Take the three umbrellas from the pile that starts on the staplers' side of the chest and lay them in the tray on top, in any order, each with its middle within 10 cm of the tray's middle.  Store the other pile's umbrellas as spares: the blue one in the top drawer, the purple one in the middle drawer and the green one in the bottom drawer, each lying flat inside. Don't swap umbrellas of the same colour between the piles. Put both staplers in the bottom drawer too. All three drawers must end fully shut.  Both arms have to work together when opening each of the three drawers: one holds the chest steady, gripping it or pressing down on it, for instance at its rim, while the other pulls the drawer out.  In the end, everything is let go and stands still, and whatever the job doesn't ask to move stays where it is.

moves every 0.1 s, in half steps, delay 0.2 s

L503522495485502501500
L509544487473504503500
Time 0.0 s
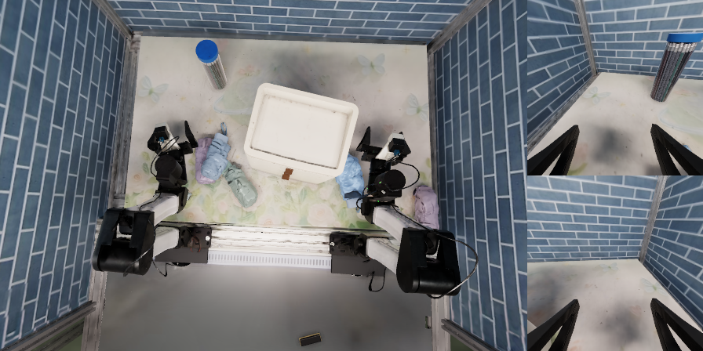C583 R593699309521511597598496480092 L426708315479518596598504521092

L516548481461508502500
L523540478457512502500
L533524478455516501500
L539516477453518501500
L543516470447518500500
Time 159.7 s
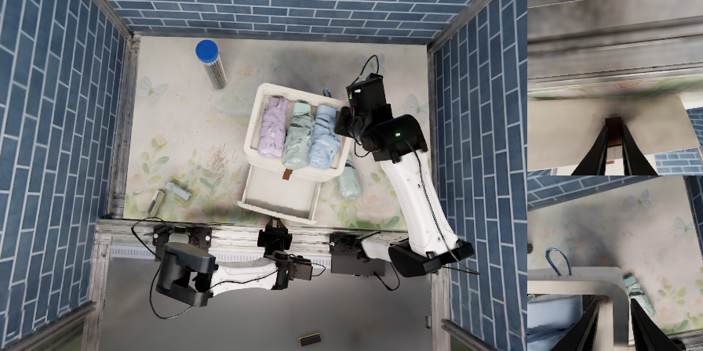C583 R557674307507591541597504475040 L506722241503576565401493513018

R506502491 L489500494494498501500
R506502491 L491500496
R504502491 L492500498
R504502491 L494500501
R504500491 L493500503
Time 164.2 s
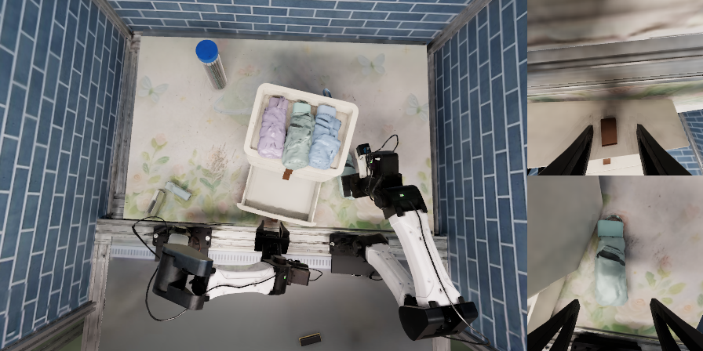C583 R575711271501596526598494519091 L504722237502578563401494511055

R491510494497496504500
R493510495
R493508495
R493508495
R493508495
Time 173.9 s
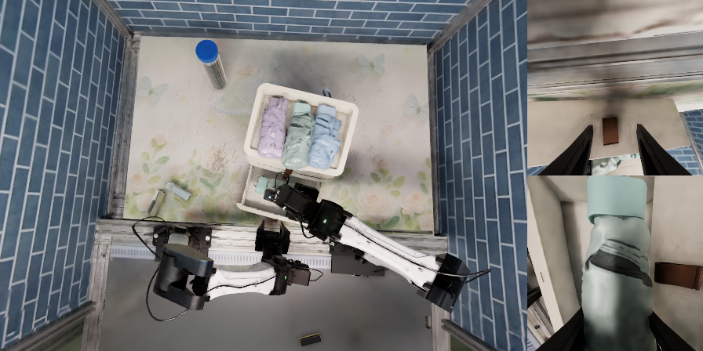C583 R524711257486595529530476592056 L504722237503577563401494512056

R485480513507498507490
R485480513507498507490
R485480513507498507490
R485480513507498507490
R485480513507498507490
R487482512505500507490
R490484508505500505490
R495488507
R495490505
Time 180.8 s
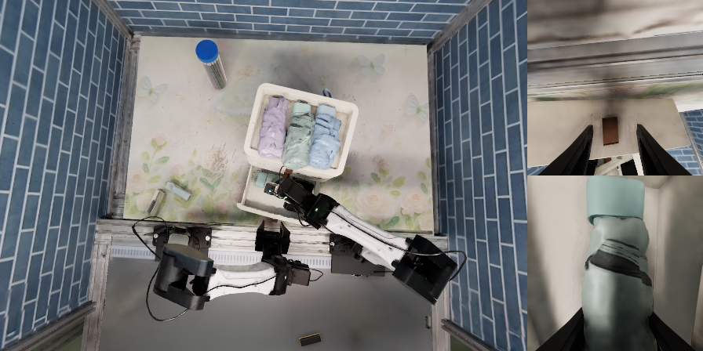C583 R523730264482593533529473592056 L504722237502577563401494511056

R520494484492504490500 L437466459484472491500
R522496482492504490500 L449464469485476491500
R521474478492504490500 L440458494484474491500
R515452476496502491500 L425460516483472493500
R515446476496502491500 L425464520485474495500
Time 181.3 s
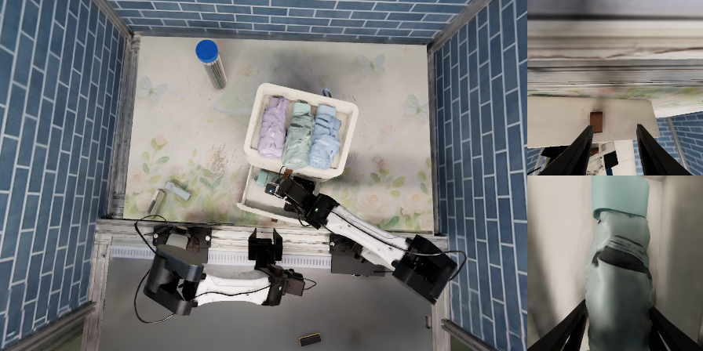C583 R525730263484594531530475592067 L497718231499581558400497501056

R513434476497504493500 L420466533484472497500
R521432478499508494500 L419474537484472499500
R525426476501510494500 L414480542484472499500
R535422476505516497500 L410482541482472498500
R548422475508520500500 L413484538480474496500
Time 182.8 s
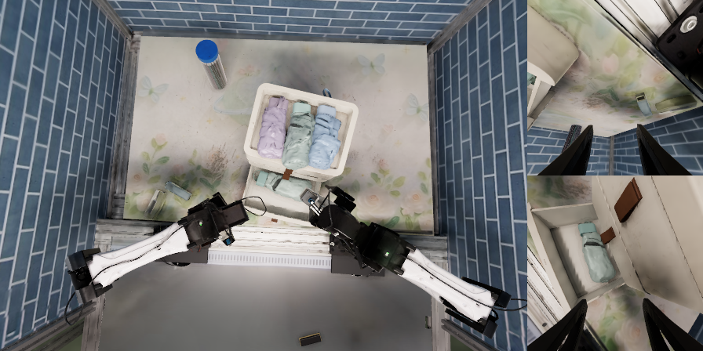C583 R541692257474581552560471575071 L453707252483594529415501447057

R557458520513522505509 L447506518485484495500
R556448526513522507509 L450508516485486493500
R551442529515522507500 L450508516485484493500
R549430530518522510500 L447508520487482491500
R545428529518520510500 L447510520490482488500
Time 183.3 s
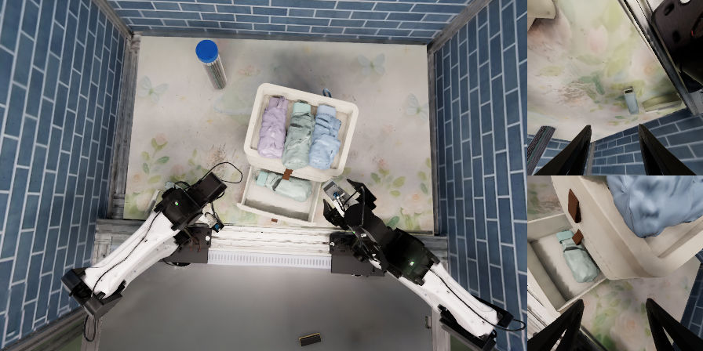C583 R553683263479573565576471558080 L439707258480597516429497429060

R543432529518520510500 L449510522494480489500
R543426531520520512508 L455514520496482489500
R543422531524520515508 L460520514498484489500
R537428528522518515505 L467522510498486491500
R537424528525518517500 L479522504497490493500
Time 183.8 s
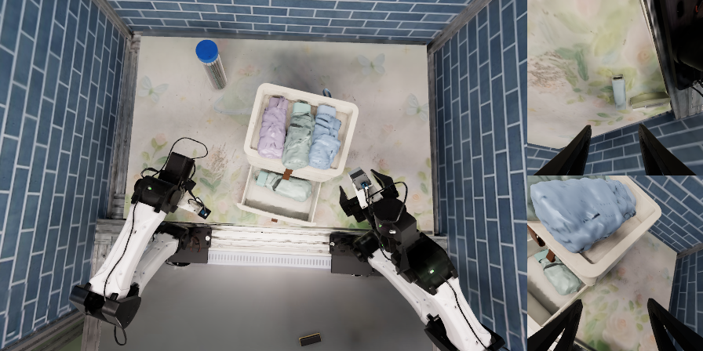C583 R563672269487565575587471540087 L427708261481598507444495417060

R539422530525520517500 L491520502499496494500
R533430527524518515500 L498518500499498494500
R533428527524518515500 L502514500501498494500
R532432525524516515500 L506510501501500494500
R536436526522518515500 L506508501501500494500
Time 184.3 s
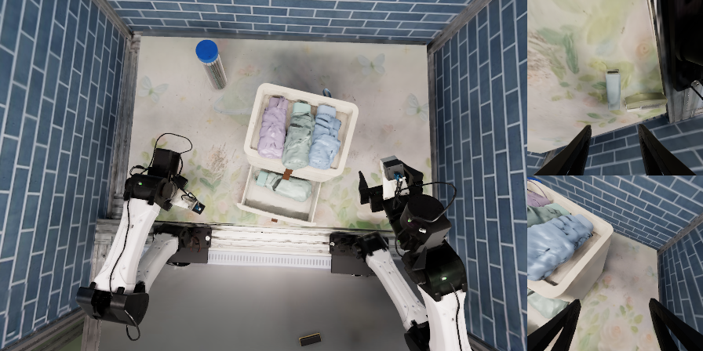C583 R572661275495555584595476522088 L423711260481598503449493414060

R520448520516510509500 L506508501501500494500
R515456517513508509500 L506508501501500494500
R515462515511508506500 L506508501501500494500
R520464514511510506500 L504508501
R516464511511508506500 L504508501
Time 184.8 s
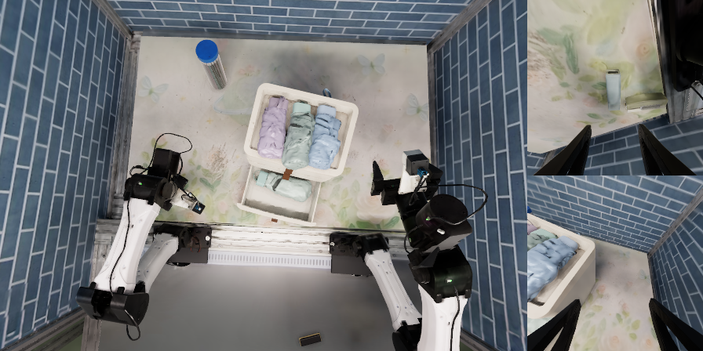C583 R578655278502548588598480509088 L423711260481598503449493414060

R512466511509506506500 L504506501
R513468509509506506500 L504506501
R507472507507504504500 L504506501
R509474506507506504500 L504504501
R509474506507506504500 L504504501
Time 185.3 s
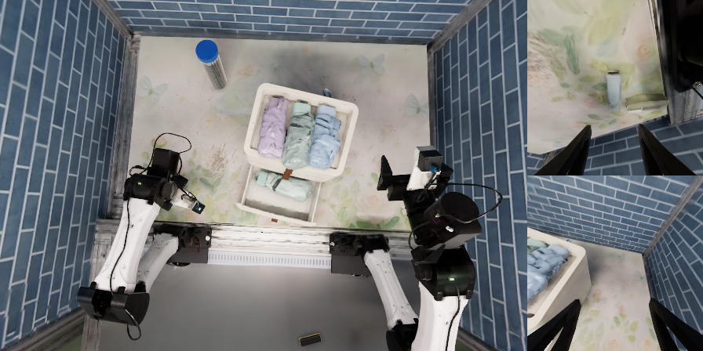C583 R582652280506546589598482503088 L423711260482598503449494414060

R511474506507506504500 L504504501
R509476506506504501500 L504504501
R503478505506502501500 L504504501
R500480502506500501500 L502504498
R500480502
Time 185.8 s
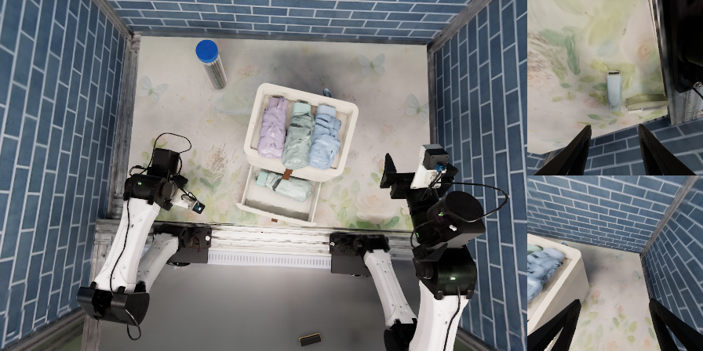C583 R583651281508545589598482501088 L423711261483598504449494414060

R500480502
R500480502
R500480502
R500480502
R500482502
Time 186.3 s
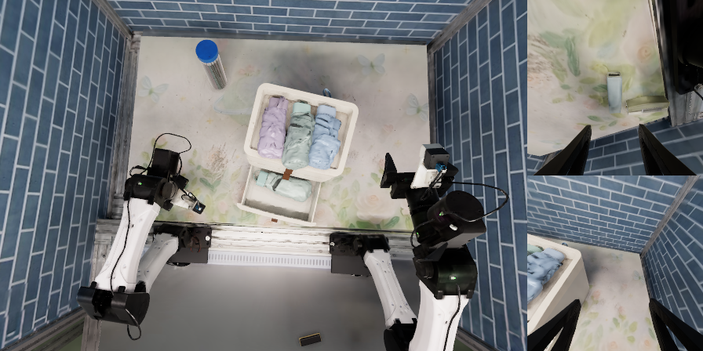C583 R583651281507545589598482501088 L424712260484599503449494414060

R500480502
R500484502
R500486500
R500488500
R500488500
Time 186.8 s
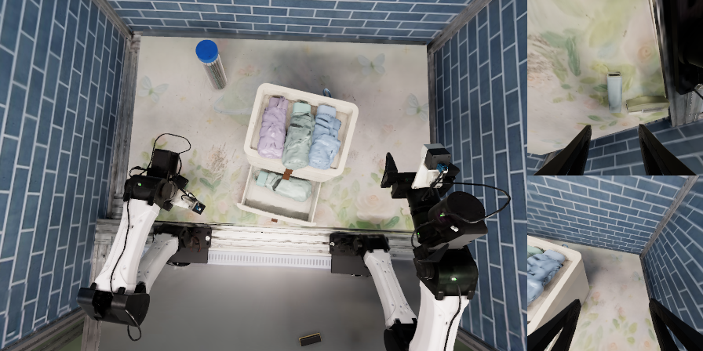C583 R583650281507544590598482501088 L424712260484599504449495414060

R500488500
R500488500
R500488500
R500488500
R500492500
R500496502
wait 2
L502510513504500499500
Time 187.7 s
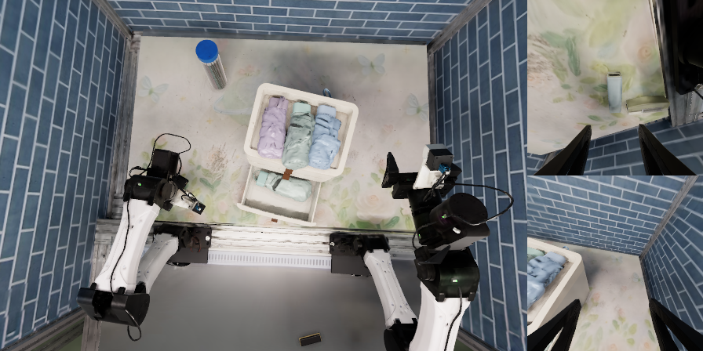C583 R583649281507543590598482500088 L424712260484599504449495414060

L504518523511502498500
L503542525511502498500
L501558525511502498500
L498566520506500499500
L498562518506500499500
L500550518506500499500
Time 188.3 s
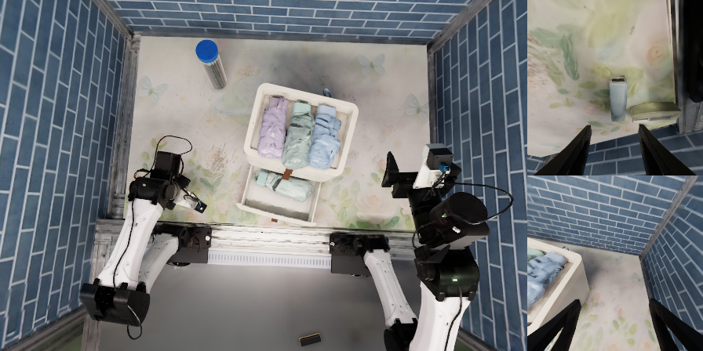C583 R583648281507543590598483500088 L423720261484599506448497414060

L499540514
L500530512502500498500
L499526506
L499522504
L500520500498502500500
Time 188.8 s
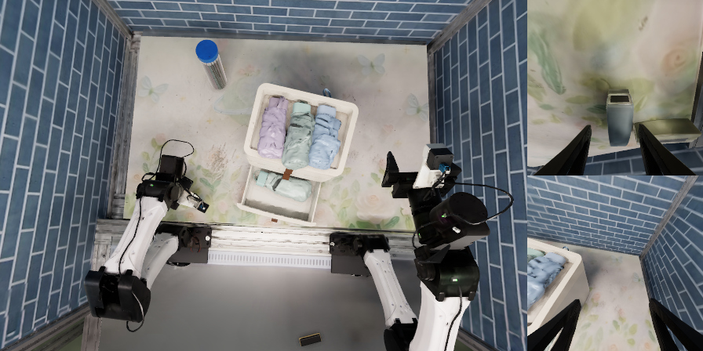C583 R583648281507543590599483500088 L423728262484599507449498414060

L500514502
L500512498
L499514494496500501500
L500514490
L499510494
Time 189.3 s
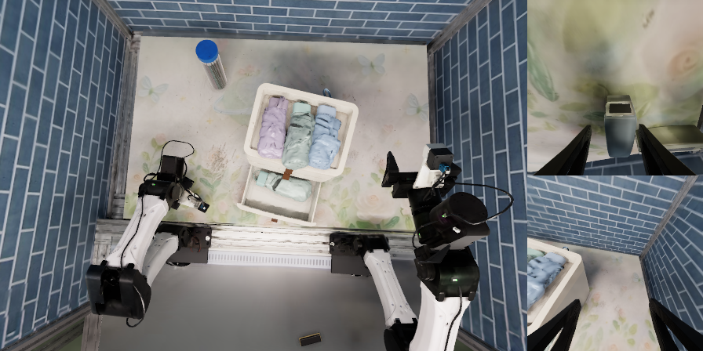C583 R583648281507543590599483500088 L422731261485599506448497414060

L500506498
hold
hold
hold
hold
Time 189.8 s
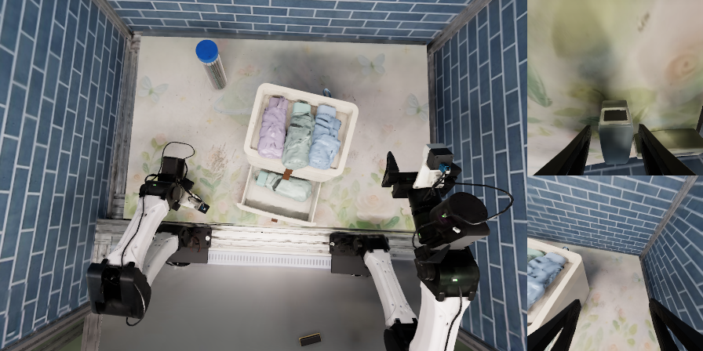C583 R583648281507543590599483500088 L422733260484599505448496414060

hold
hold
hold
hold
L498498500500498500460
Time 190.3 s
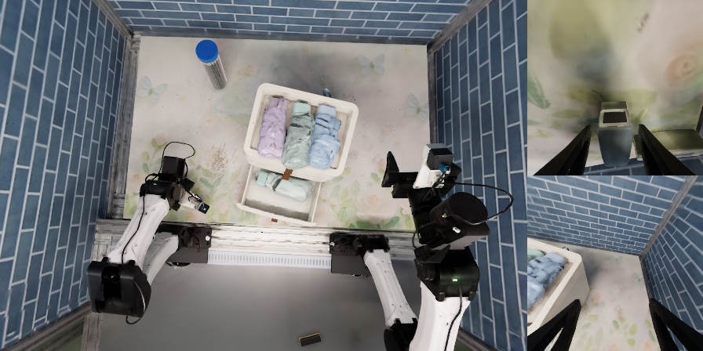C583 R583648281507543590599483500088 L422733260484599504448496414060

L498498500500498500460
L498498500500498500460
L500498500500500500474
L500498500500500500474
L500498500500500500474
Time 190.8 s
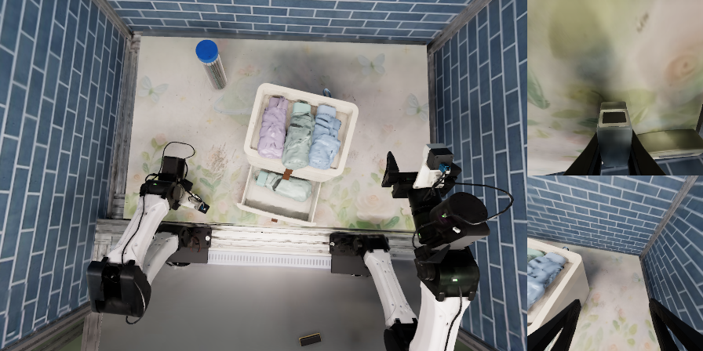C583 R583648281507543590599483500088 L422733260484599504448495414027

L500490490496500501490
L498482479489498502490
L505458475489492502490
L513434476490484500490
L541414490497478495490
L562406496501472494490
L576420487499474494490
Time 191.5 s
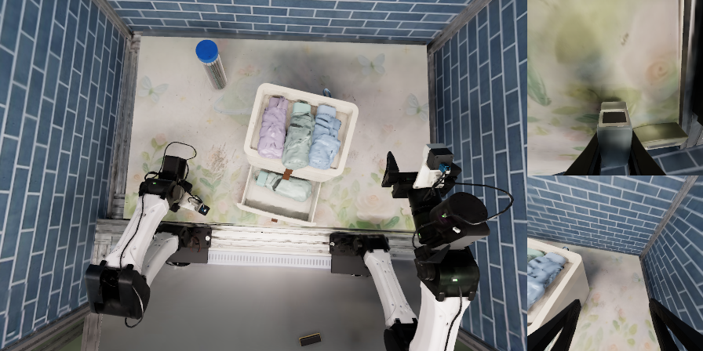C583 R583648281507543590599483500088 L424728258484599499451491413027

L578436479495472493490
L571450473493474495490
L572456476493474496490
L576456478495476495490
L577458481495478495490
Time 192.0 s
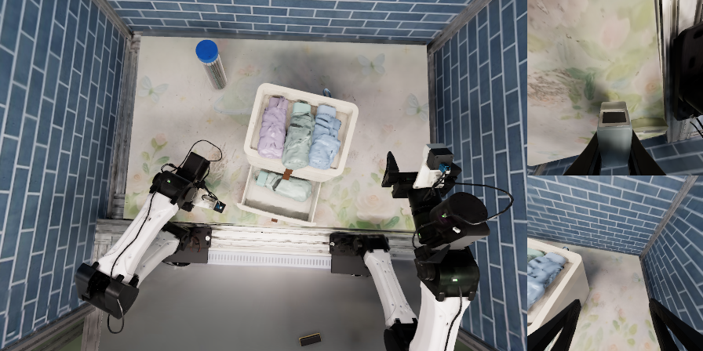C583 R583648281507543590599483500088 L441715257487599499458494409027

L579460481497480495490
L581462482497480495490
L583464482497482495490
L583466484495482495490
L585468484495482495490
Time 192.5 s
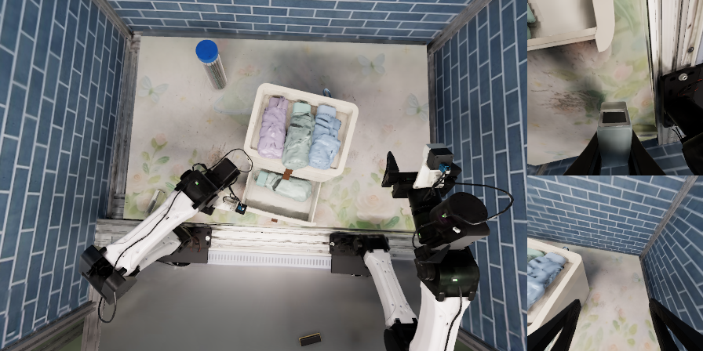C583 R583648281507543590599483500088 L458709255489599498463494407027

L583470484497482495490
L586474480497484495490
L586476480496484497490
L584478480495484497490
L584480480494484499490
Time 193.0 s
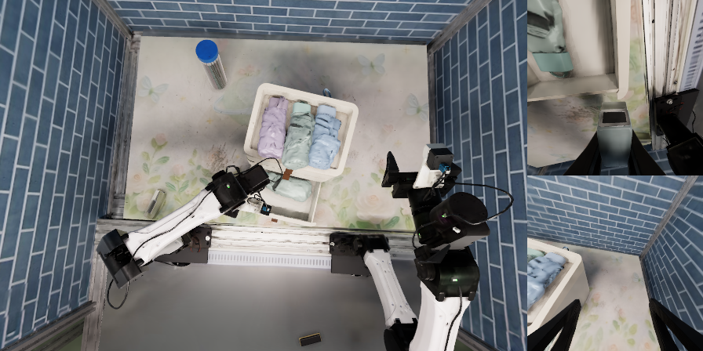C583 R583648281507543590599483500088 L476706252491600496468493406027

L584482478496486499490
L580484475496486499490
L582488476494488501490
L582490478494486501490
L580492479493488503490
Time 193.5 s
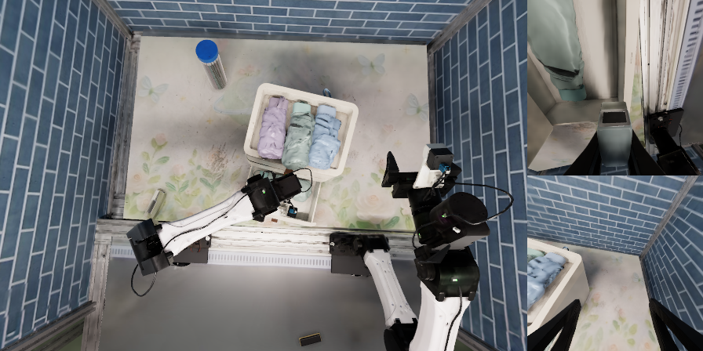C583 R583648281507543590599483500088 L492705249491599494472492404027

L580498479493488503490
L575500482493490503490
L570502486493490503490
L547498487493492503490
L537498489494494501490
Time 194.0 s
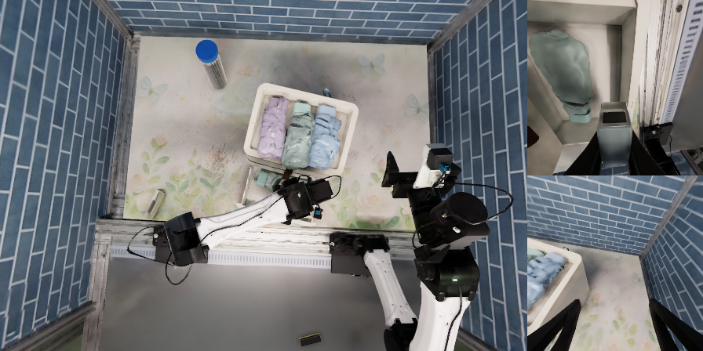C583 R583648281507543590599483500088 L511707246491599491478489403027

L528496491496496501490
L530498494
L530500494
L524500493
L520496492
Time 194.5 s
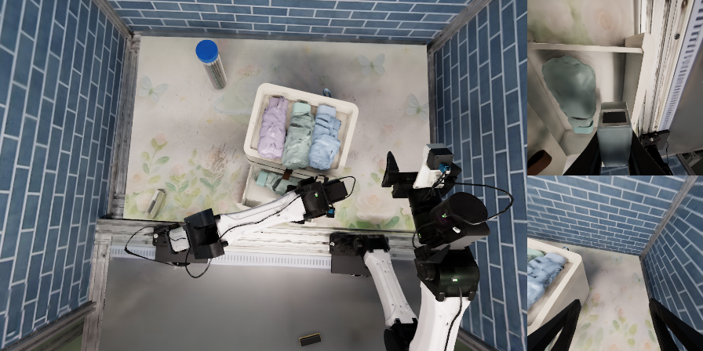C583 R583648281507543590599483500088 L518709246491599490480488403027

L514494493
L513494495496498499490
L513496495
L517498495
L515496497
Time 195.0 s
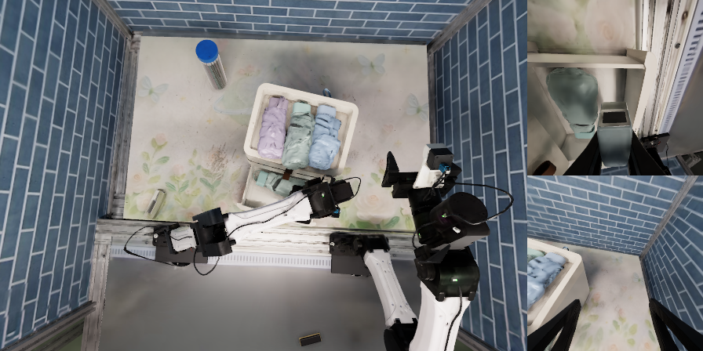C583 R583648281507543590599483500088 L521710246491599490480488403027

L509494496
L503492495
L501490494
L501490494
L501490494
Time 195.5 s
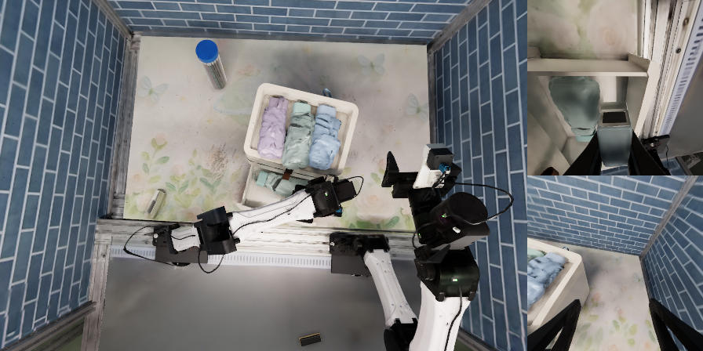C583 R583648281507543590599483500088 L523710247491599489480488403027

L501490494
L503490495
L501490494
L501490494
L503490495
L503490495
L503490495
L503492495
L501492494
L501494494
L501494494
L501494494
L505502497
L507508497
L509526498
L509540498497500504490
L509556496497500505490
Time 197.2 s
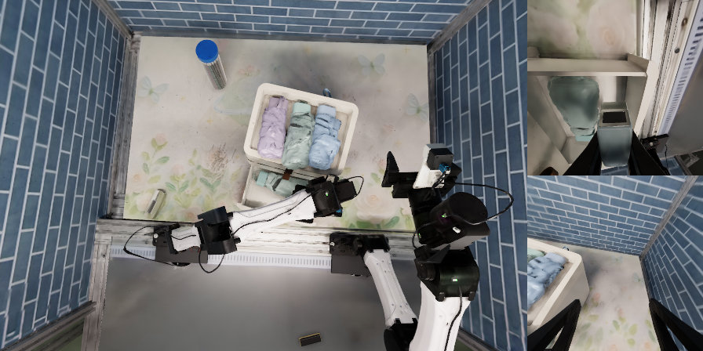C583 R583648281507543590599483500088 L523711246490599489481487403027

L505568495496500509490
L503568495496500509490
L505558495496500507490
L507546497
L505538497
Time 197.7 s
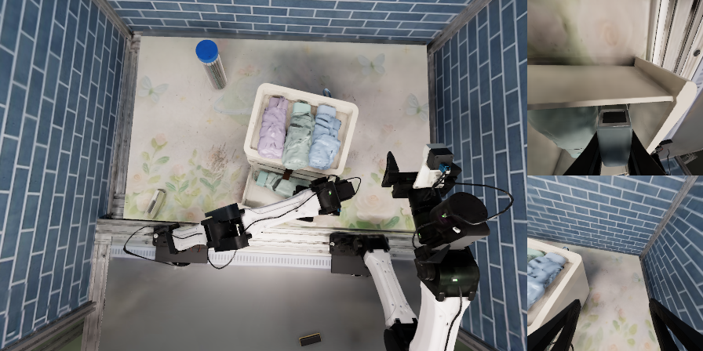C583 R583648281507543590599483500088 L524722246485598487481485403027

L501532496499502504490
L499528494
L497528493
L497524495
L493522496499502504490
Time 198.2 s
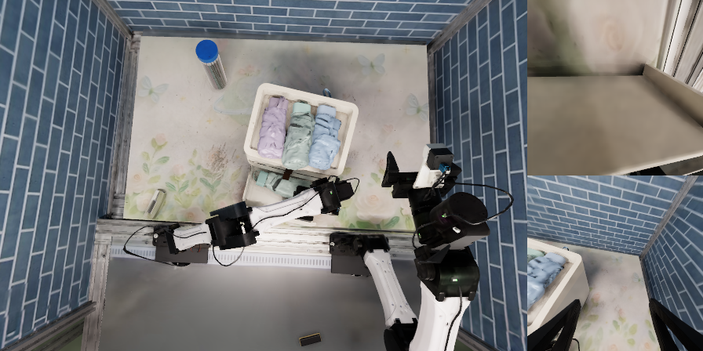C583 R583648281507543590599483500088 L525727246484598487481484403027

L493522496499502506490
L493518496
L493514496
L493508496
L495508497
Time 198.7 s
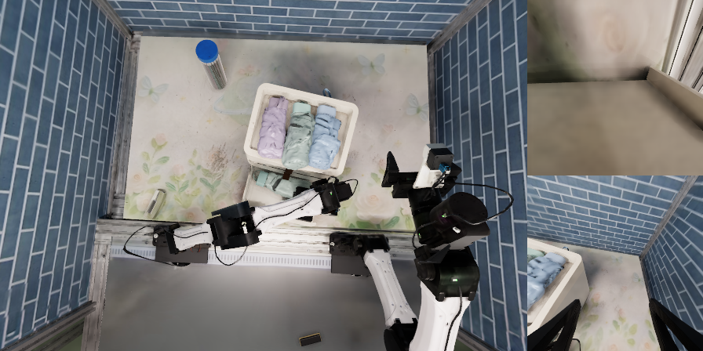C583 R583648281507543590599483500088 L524730246483598487481484403027

L495508497
L495508497
L493508496
L495506497
L495508497
L495508497
L495508497
L495506497
L495506497
L495506497499500504514
L495508497499500504512
L495506497499500504510
L494506499
L494506501
L494506501
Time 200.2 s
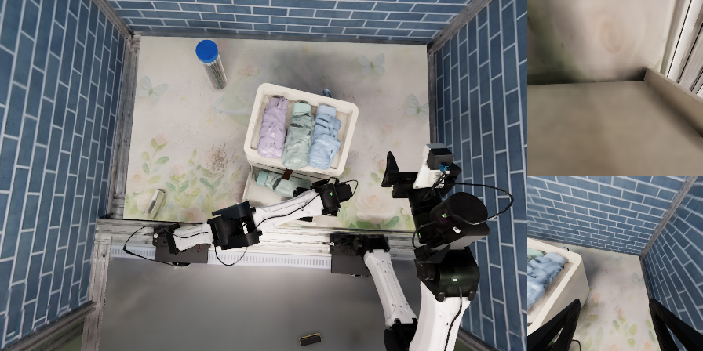C583 R583648281507543590599483500088 L524730245483598487481483403038

L490498500
L484488497499498506500
L484460497499498504500
L484434499500496500500
L486404499504490491500
L487380502508486481500
L464380497510478482500
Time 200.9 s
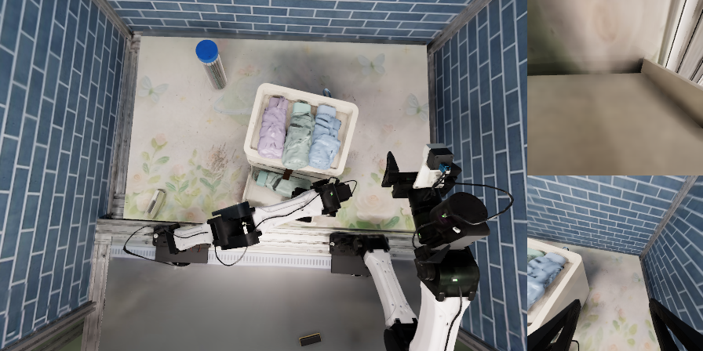C583 R583648281507543590599483500088 L522728245480597486482482403038

L438400492511472486500
L435438491507474493500
L431466496507474497500
L432482503507474497500
L419484506506474499500
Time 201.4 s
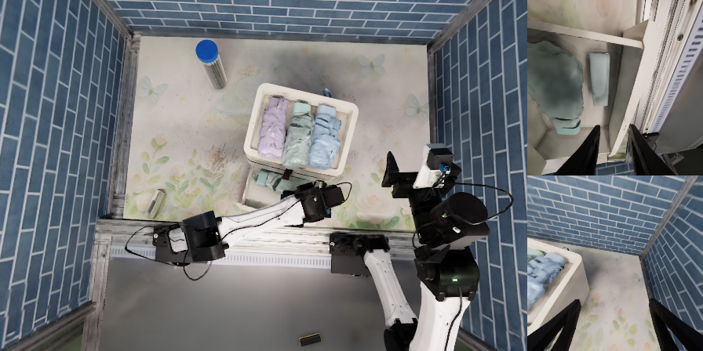C583 R583648281507543590599483500088 L513711242488599488493487401038

L443480511507478495500
L446480516509478494500
L438484516509478494500
L419488518507476497500
L435486518507480495500
